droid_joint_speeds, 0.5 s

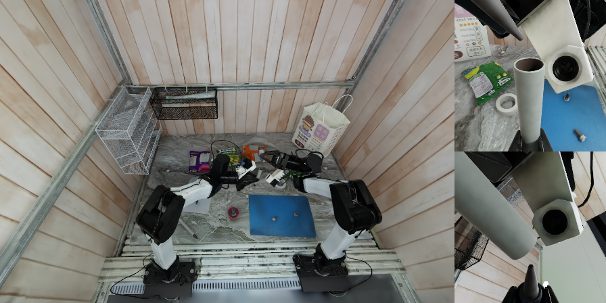R joints 9 100 49 81 -66 -111, 361 -92 306, 21 96 20, -75 3 66, 24. L joints -35 104 61 19 48 16, 320 -68 193, 8 -96 -26, -100 -9 4, 13. Camera -117 61 905, 64 -1 -76, -3 -100 -2

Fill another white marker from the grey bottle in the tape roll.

[0.01, 0.00, -0.02, 0.00, 0.01, -0.01, 1.00, 0.00, 0.00, 0.00, 0.00, 0.00, 0.00, 1.00]
